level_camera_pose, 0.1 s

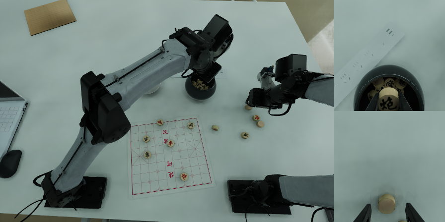R 357 521 263, 4 96 28, 99 0 -15, 45. L 157 443 358, 42 83 36, 66 0 -75, 25. Camera 561, -1 92 40, 100 1 0
R589630316504596528599500485045 L539611339542583536566500425025

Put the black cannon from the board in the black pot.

R588633316503597525599500487046 L539614339541585535566499425014
